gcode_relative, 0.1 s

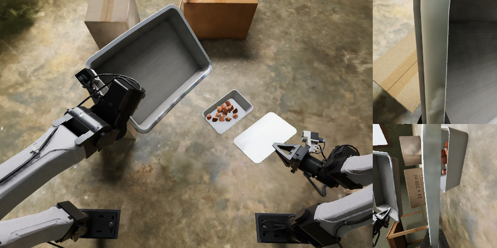R 252 -299 144, 61 73 -31, -24 -20 -95, 6. L 335 212 320, 69 28 -66, 54 -81 23, 9. Camera 54 0 879, 35 1 -94, 2 -100 -1

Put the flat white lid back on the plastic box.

T1 G91 G1 X0.0 Y0.0 Z0.0 A0.0 B0.0 C0.0 S0.0
T2 G91 G1 X-4.1 Y8.3 Z-5.8 A-3.1 B0.6 C3.0 S0.0
